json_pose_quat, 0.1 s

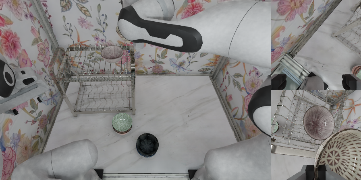R 491 72 509, 35 11 -93, 89 28 37, 5. L 201 470 386, 0 0 -100, 64 -77 0, 78. Camera -129 54 880, 64 0 -77, 0 -100 0
{"right": {"position": [0.491, 0.072, 0.509], "rotation": [0.111, 0.580, 0.793, 0.150], "gripper": 0.005}, "left": {"position": [0.201, 0.470, 0.386], "rotation": [0.001, 0.940, 0.341, 0.001], "gripper": 0.078}}

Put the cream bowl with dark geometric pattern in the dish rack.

{"right": {"position": [0.477, 0.122, 0.509], "rotation": [0.101, 0.578, 0.798, 0.140], "gripper": 0.000}}
